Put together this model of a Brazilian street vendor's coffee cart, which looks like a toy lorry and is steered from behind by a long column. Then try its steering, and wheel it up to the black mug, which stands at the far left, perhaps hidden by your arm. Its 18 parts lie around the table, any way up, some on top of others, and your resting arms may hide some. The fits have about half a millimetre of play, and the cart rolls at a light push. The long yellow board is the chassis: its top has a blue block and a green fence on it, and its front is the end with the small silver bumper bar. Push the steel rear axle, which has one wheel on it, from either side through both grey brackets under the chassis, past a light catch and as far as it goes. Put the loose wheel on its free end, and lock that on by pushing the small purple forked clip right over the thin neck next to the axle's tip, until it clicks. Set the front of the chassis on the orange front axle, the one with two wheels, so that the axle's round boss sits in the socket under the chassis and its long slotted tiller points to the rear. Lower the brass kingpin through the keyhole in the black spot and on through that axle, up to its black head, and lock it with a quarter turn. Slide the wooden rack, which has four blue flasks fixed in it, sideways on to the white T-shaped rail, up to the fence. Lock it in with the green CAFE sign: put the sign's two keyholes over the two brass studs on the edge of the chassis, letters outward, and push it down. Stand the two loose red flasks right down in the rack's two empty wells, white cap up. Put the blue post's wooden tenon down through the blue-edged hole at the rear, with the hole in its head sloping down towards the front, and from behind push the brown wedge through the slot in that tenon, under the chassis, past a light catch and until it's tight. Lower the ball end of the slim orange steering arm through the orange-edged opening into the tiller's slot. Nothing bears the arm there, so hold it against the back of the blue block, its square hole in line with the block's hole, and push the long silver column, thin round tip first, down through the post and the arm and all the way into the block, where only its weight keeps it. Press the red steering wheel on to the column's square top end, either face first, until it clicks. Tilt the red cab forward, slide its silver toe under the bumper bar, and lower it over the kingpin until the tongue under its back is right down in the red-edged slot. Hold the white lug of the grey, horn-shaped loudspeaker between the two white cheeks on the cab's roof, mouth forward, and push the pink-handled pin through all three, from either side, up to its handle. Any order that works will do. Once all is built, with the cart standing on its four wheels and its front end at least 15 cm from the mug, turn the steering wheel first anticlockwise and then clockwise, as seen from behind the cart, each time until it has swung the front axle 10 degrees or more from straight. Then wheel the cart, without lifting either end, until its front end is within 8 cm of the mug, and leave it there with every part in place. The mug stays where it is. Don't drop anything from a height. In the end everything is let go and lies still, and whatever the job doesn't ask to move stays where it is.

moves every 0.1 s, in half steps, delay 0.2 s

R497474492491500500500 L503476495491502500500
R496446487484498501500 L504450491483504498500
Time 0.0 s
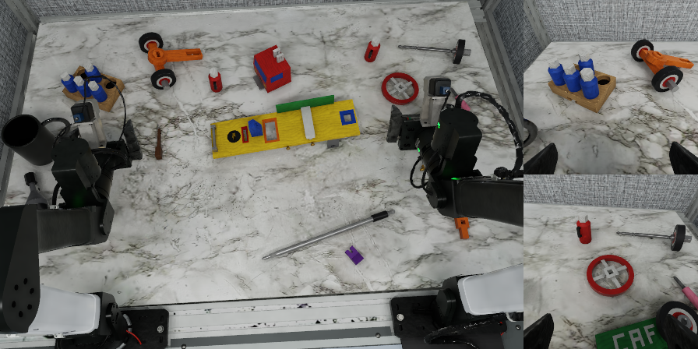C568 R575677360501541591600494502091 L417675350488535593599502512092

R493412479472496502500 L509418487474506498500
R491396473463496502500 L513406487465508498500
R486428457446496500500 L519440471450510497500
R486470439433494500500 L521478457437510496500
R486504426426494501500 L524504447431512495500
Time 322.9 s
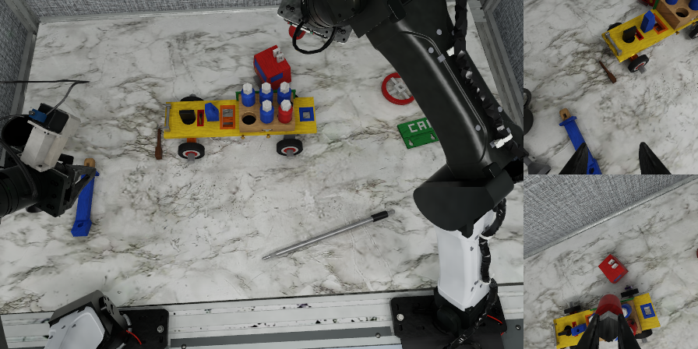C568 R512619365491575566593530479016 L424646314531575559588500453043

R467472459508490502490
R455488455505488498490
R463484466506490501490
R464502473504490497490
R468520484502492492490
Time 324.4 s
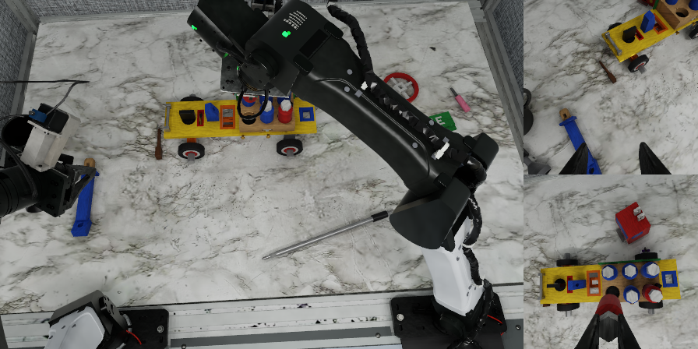C568 R493641351492584553599511498016 L424646314531575559588500453043

R483540507499494493490
R486532506501496494490
R488526505500496496490
R487524507
R490522506500498496490
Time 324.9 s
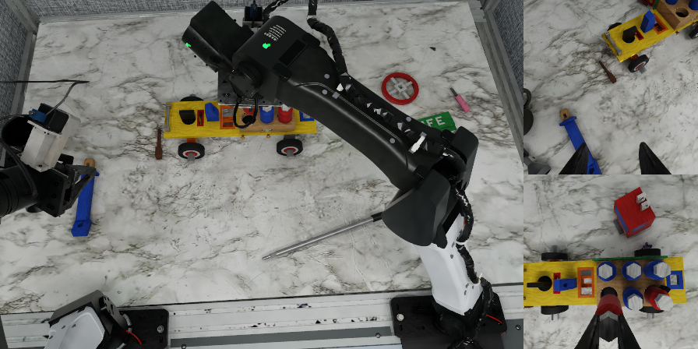C568 R491650352495586550600505500016 L424646314531575559588500453043

R490520506
R490516506499498497490
R493512505
R493510505501498498490
R493506505
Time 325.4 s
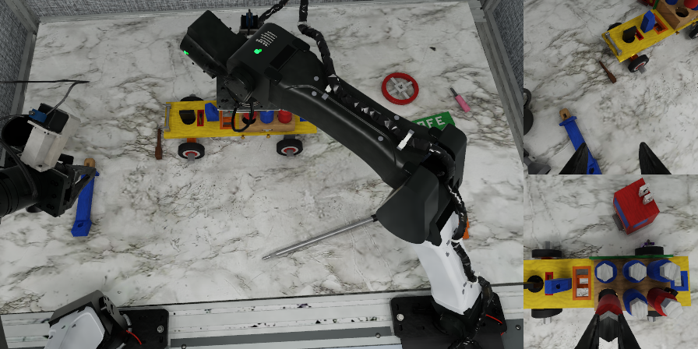C568 R491654353497587548600503501016 L424646314531575559588500453043

R493502505
R493500505
R493498505
R494496504
R494496504
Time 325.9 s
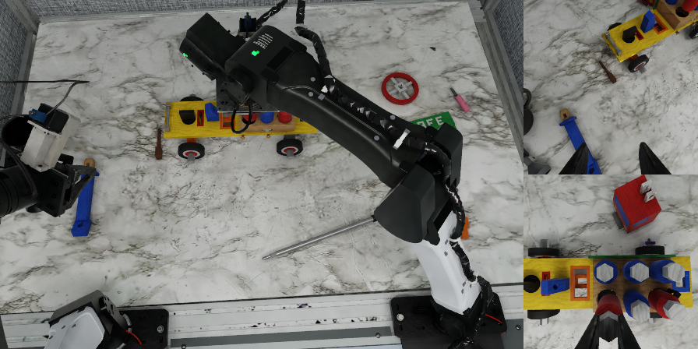C568 R491656353498588548600501502016 L424646314531575559588500453043

R494494504
R494494504
R496492504
R496492503
R499494502
R500496500
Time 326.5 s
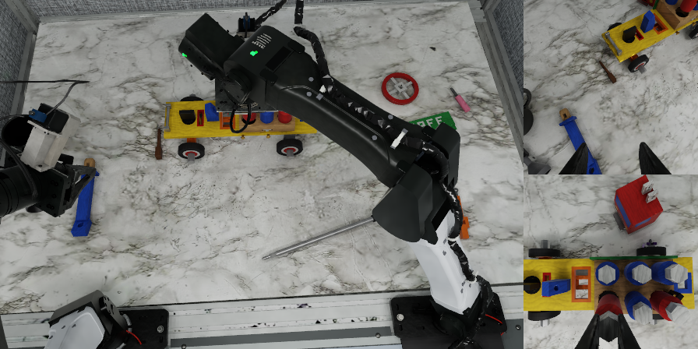C568 R490656353498588548600502502016 L424646314531575559588500453043

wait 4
R501502498
R499508497
R501514498
R504520497502500496490
R505514498
R504500500
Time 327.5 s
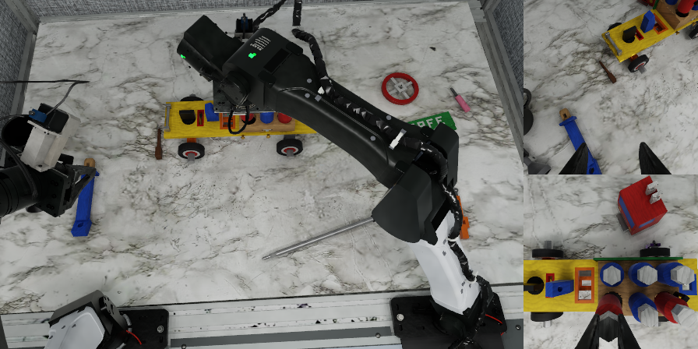C568 R489657353497587548600502502016 L424646314531575559588500453043

R503492499
R504492500
R505492498
R505492498
R505492498
R505488498
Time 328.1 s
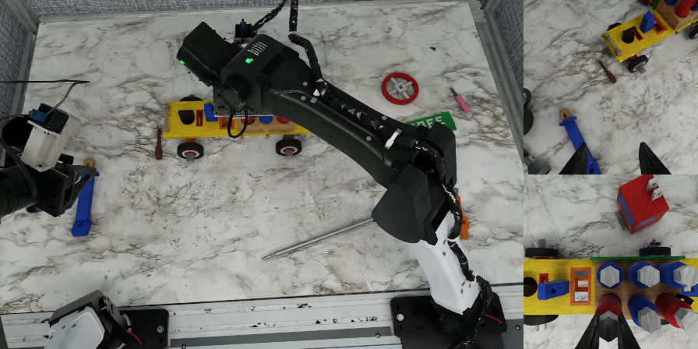C568 R489660353498587549600501502016 L424646314531575559588500453043

R503486499
R503486499
R503490499
R501494498
hold
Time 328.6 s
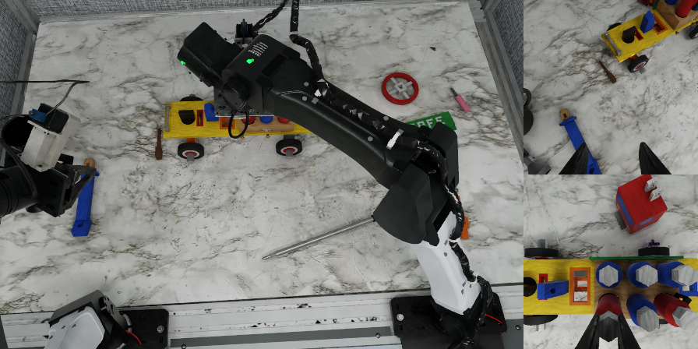C568 R490658353498587549600501502016 L424646314531575559588500453043

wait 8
R500504500
R500504500
R500506500
R499510502
R499512502
R497512501
R496512503
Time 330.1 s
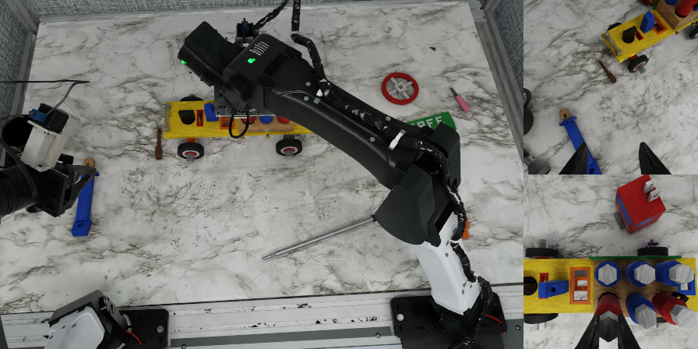C568 R490658353498587549600501502016 L424646314531575559588500453043

R496512503
R496512503
R496512503
R496512503
R496512503
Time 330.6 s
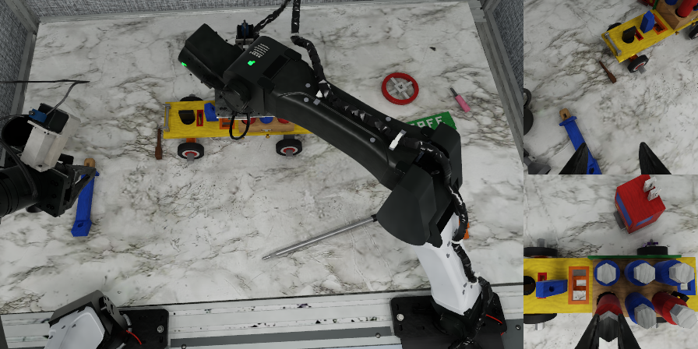C568 R490659353499587550600500502016 L424646314531575559588500453043

R496512503
R496512503
R498512504
R498512504
R501506503
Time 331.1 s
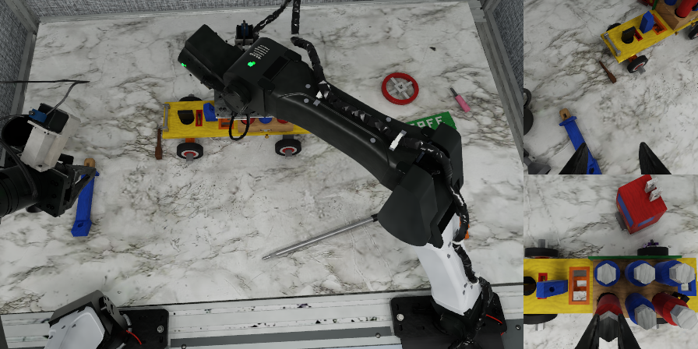C568 R489659353498586550600501502016 L424646314531575559588500453043

R500504500
R500504500
R498504499
R500504500
R498504499
R498504499
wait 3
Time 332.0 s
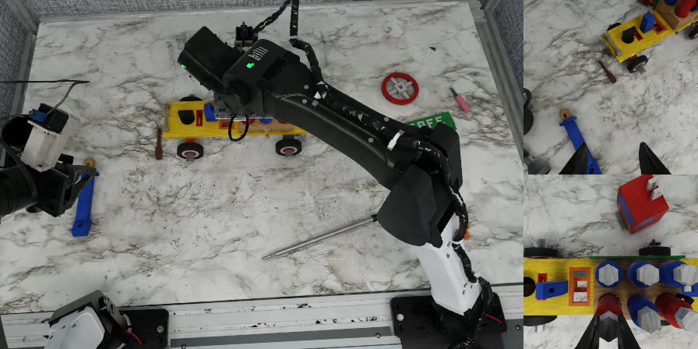C568 R489660353498587550600501502016 L424646314531575559588500453043

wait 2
R500504500
R500510500
R500514500
R500520500
R500524500498500499490
R499520502
R499514502
R499514502
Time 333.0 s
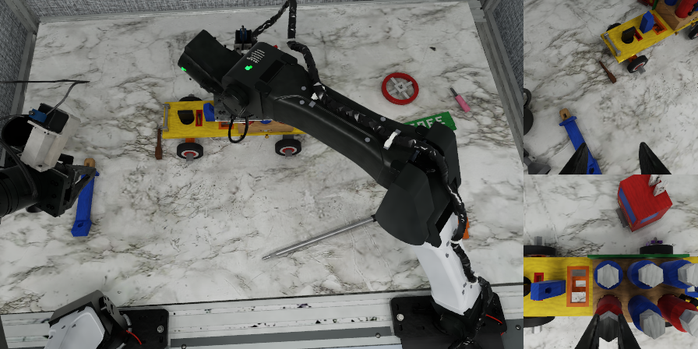C568 R489662353498587549600501503016 L424646314531575559588500453043

R499514502
R499514502
R499514502
R500514500
R502510501
R502510501
R500500500
hold
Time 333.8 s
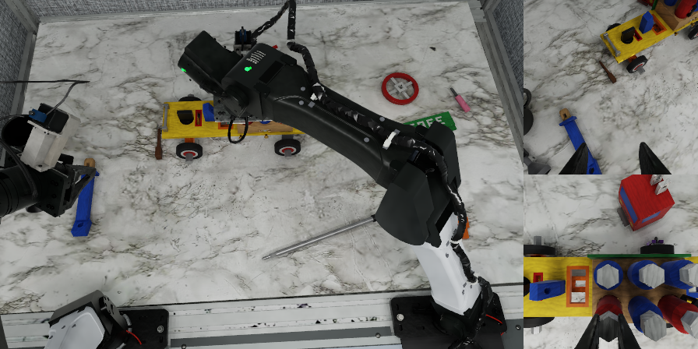C568 R489662353498587549600501503016 L424646314531575559588500453043

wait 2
R502500501500500500517 L488520501497490501500
R502500501500500500517 L476538499492482503500
R502480487500500500515 L461564498487472503500
R503458477 L448576497486464506500
R502450474 L453562499490466506500
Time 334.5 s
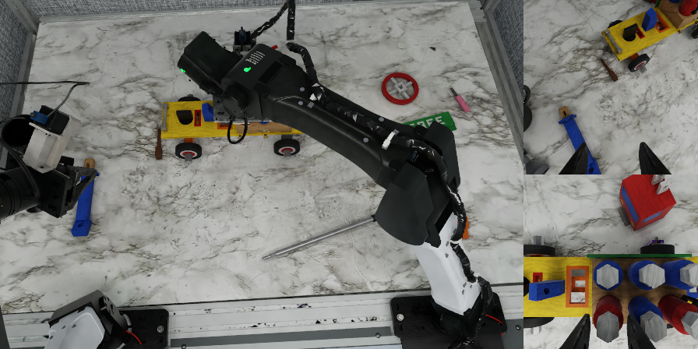C568 R489663353498587549600501503032 L422650314528576558591498458043

R504432473 L451560500491466509500
R507422468 L445562502493462510500
R511422470503498504500 L448560501494464508500
R536420482502496505500 L451564500492464507500
R563420495500494504500 L449564504494464508500
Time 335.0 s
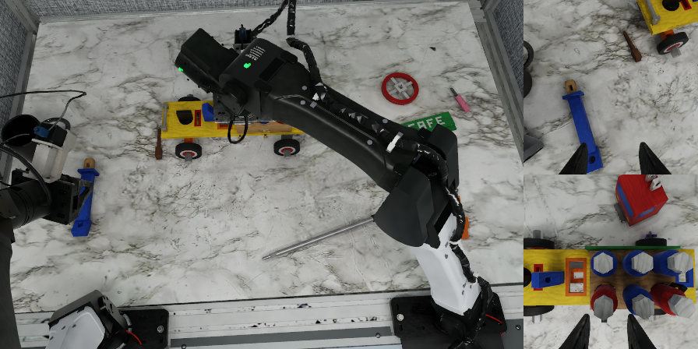C568 R490658349500588547600499503032 L415665312516582555597497477043

R580418502497490505500 L448570501494464508500
R594420509497490505500 L451578505492466507500
R593430506496486504500 L454576513494470508500
R590442498496482504500 L457574519496474507500
R560452492497484505500 L466552519500480509500
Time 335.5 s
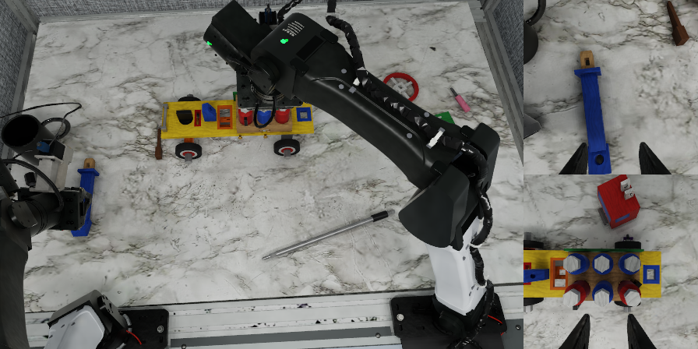C568 R504650352498590543600500504032 L408679312505586551600497495043

R561454490499482506500 L474524516504486509500
R563452491500482509500 L481504515506492510500
R577452489498480508500 L487500509504494506500
R559450494502484510500 L493504501
R558450491504482511500 L496506498
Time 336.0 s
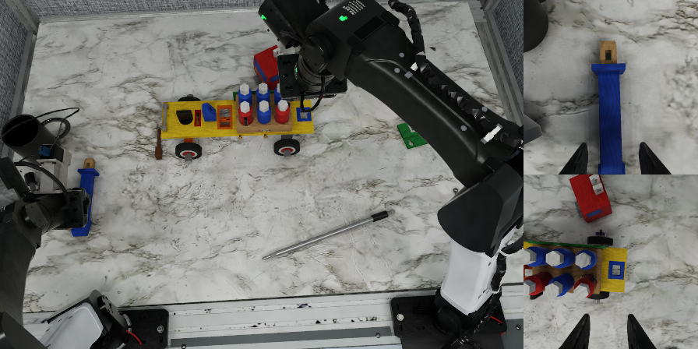C568 R519647352496593537599500511032 L404685314498586551600500503043

R563458482504480509500 L496506498
R574460477504478511500 L499508497
R557458484506482510500 L501506498
R554454482510482512500 L501506498
R554462478510478512500
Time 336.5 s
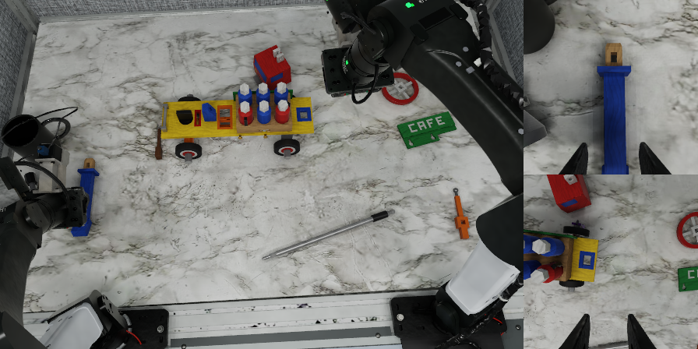C568 R535644351492594533599503515032 L404685314497586551600501504043

R567468469507476513500
R554464478510482512500
R549464473514480512500
R546470465516476512500
R558474455515474514500
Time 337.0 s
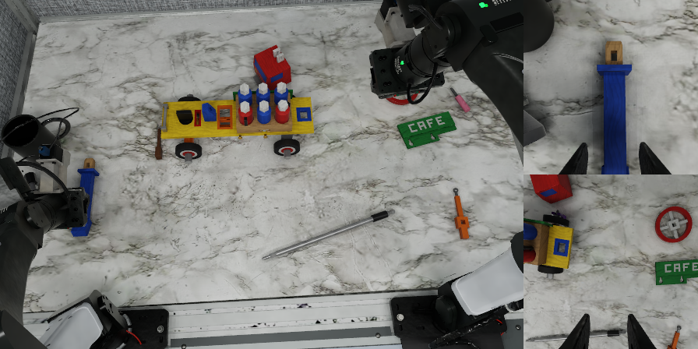C568 R549642348487594533597506522032 L404685314496586551600501505043

R545468469516478512500
R538470465521476512500
R535480457523472512500
R548486444523472512500
R536478460523476512500
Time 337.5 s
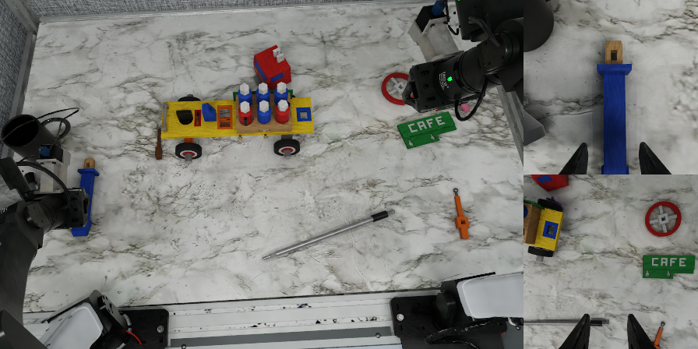C568 R560643342480592534595510529032 L404686314497586551600501505043

R527480460529472510500
R520488454531470509500
R525496445531470509500
R520488454534474508500
R508486466536474504500
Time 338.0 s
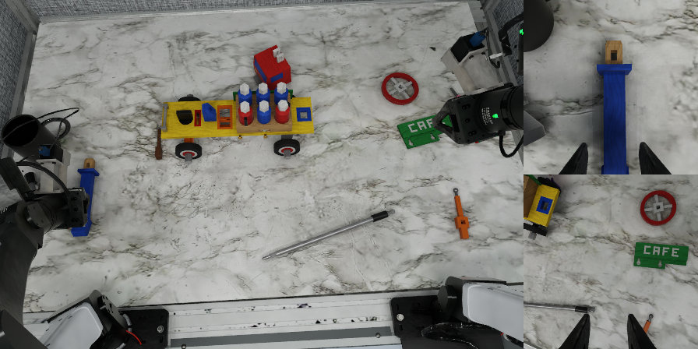C568 R573645330473588540592511538032 L404686314497586551600501505043

R498490472532474503500
R494492477530478502500
R494488481528480503500
R492488485526482502500
R493486487523484503500
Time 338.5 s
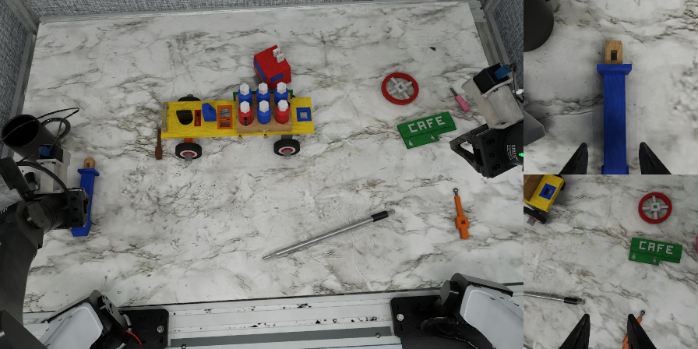C568 R578647323469582548588507546032 L404686314497586551600501505043

R490488488523486503500
R491488487521486502500
R491490487521488502500
R489486490519488503500
R487486496517490502500
